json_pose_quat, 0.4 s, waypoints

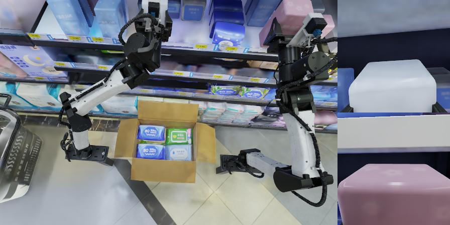R 347 -360 573, 96 3 29, 3 -100 -1, 74. L 391 56 549, 97 2 24, 4 -100 -8, 71. Camera -149 -21 966, 39 1 -92, 7 -100 2
{"right": {"position": [0.347, -0.360, 0.573], "rotation": [0.016, -0.598, -0.005, -0.801], "gripper": 0.074}, "left": {"position": [0.391, 0.056, 0.549], "rotation": [0.041, -0.617, 0.017, -0.786], "gripper": 0.071}}

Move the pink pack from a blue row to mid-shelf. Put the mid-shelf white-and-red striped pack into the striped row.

{"right": {"position": [0.314, -0.318, 0.570], "rotation": [-0.002, -0.592, 0.002, -0.806], "gripper": 0.064}, "left": {"position": [0.344, 0.108, 0.581], "rotation": [0.008, -0.589, 0.007, -0.808], "gripper": 0.060}}
